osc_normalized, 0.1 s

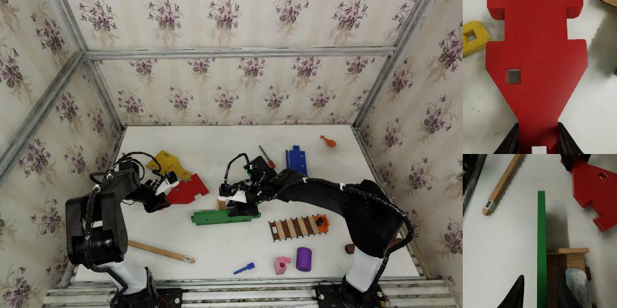R 255 50 97, -6 70 -71, 100 6 -2, 32. L 320 292 52, 25 -43 -86, -86 -51 1, 38. Camera -149 59 875, 64 -2 -77, -2 -100 0

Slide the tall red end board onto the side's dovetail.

[-0.003, 0.020, -0.013, 0.000, 0.000, 0.000, 0.30, -0.005, -0.032, 0.052, -0.020, 0.069, 0.082, 0.46]
